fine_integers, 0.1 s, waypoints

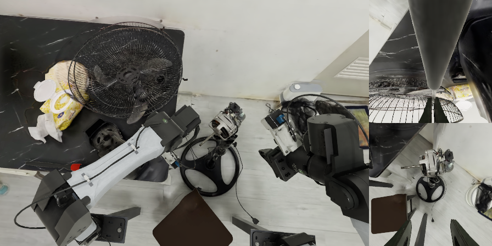R 263 -184 264, 39 32 -86, 64 -77 1, 50. L 305 149 117, 27 40 -88, -72 68 9, 4. Camera 134 23 820, 30 3 -95, 9 -100 0
26258,-18388,26389,-27039,-9861,-7341,5046,30460,14851,11694,-10400,24859,3769,446

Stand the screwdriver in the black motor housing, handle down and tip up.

26237,-18409,26426,-26995,-9830,-7368,5046,30668,18097,20040,-10628,22723,3359,16
